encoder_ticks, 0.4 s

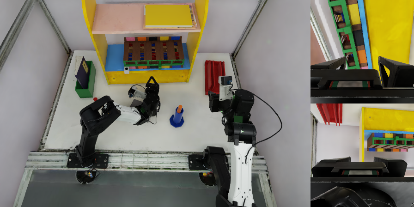R joints -4 36 56 -46 -13 -6, 232 -286 308, 89 15 -42, -16 99 0, 47. L joints -55 115 56 52 -57 -87, 383 -5 162, 100 3 -5, -6 16 -99, 65. Camera -198 -24 969, 49 -1 -87, 1 -100 1
2001,2459,2681,1529,1902,1974,47,1426,3358,2682,2639,1405,1053,65

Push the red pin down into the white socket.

2001,2459,2683,1529,1901,1974,48,1469,3251,2537,2622,1499,1179,47
